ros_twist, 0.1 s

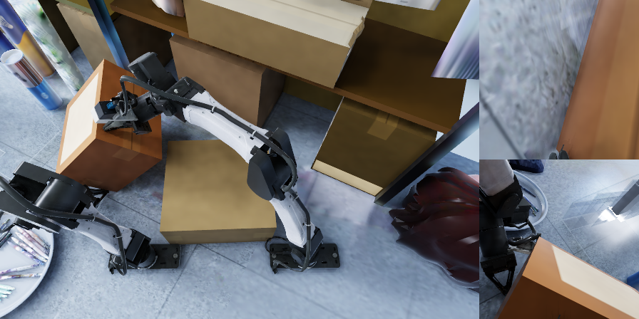R 251 279 297, -22 89 -40, 82 39 42, 0. L 193 382 27, 71 -39 -59, 37 -51 78, 0. Camera -171 -35 890, 49 -1 -87, -1 -100 1

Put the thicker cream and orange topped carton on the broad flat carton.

right_twist: {linear: {x: 0.002, y: 0.005, z: 0.001}, angular: {x: 0.00, y: 0.00, z: 0.00}}
right_gripper: {position: 0.000}
left_twist: {linear: {x: -0.003, y: 0.000, z: -0.004}, angular: {x: 0.00, y: 0.00, z: 0.00}}
left_gripper: {position: 0.000}
